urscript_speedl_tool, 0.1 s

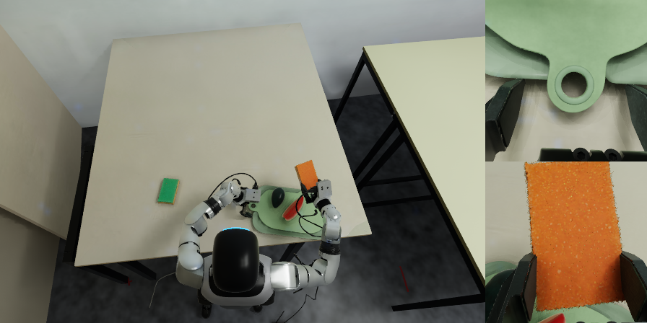R 269 983 478, -27 28 92, 96 1 28, 60. L 52 1136 439, 55 83 -8, -12 -1 -99, 82. Camera 1154, 1 87 50, 100 -1 0

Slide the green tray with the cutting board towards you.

speedl(in_tool([0.067, 0.009, -0.034, -0.25, 0.39, 0.24]), a=5) # right
rq_move(105) # right
speedl(in_tool([0.115, 0.045, 0.079, 0.16, 0.04, -0.22]), a=5) # left
rq_move(0) # left
